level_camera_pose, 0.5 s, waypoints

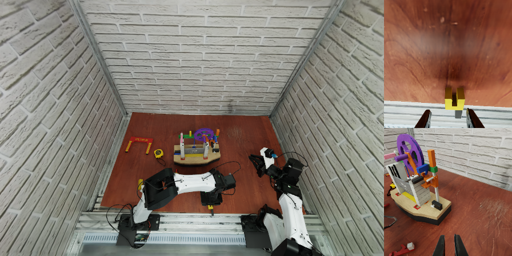R 317 706 369, -61 23 76, 78 0 63, 11. L 105 873 188, 0 98 -19, 100 1 5, 40. Camera 915, 1 79 62, 100 -2 0
R579676342439523576578500563011 L526718297500598481600501505040

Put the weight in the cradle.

R579676342439523576578500563010 L528722296502598480600499506040
